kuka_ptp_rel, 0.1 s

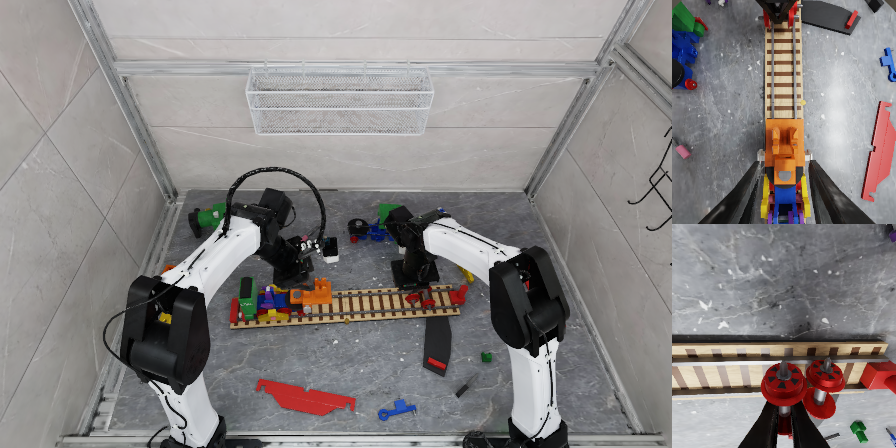R joints 28 121 93 -62 4 21, 360 -130 58, 2 -6 -100, 10 -99 6, 12. L joints -17 102 83 -60 28 66, 334 118 153, 3 -50 -86, -100 -6 0, 46. Camera -120 65 888, 64 -1 -77, 0 -100 1

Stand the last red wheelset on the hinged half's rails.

R: PTP_REL {A1 0.16, A2 0.02, A3 -0.47, A4 0.50, A5 -0.12, A6 0.36}
R: GRIP(0.0)
L: GRIP(46.2)
